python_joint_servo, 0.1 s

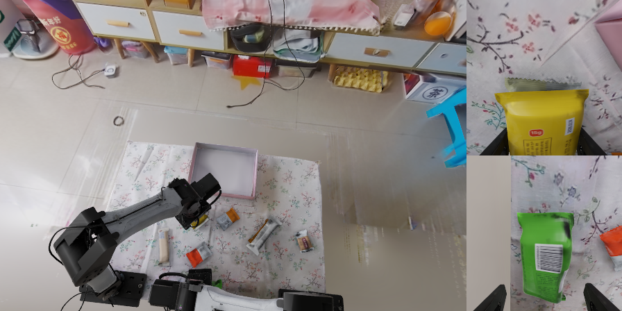R joints 89 107 76 -60 1 -10, 7 25 59, 1 -1 -100, 99 15 1, 76. L joints -43 106 69 -53 1 -92, 233 87 31, -2 0 -100, 74 -67 -2, 62. Camera 70 -48 920, 41 3 -91, 10 -99 2
right.servo_j([1.553, 1.859, 1.326, -1.045, 0.011, -0.170])
right.gripper.move(0.076)
left.servo_j([-0.759, 1.857, 1.202, -0.932, 0.015, -1.601])
left.gripper.move(0.062)

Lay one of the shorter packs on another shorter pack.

left.servo_j([-0.764, 1.856, 1.201, -0.926, 0.013, -1.606])
left.gripper.move(0.061)
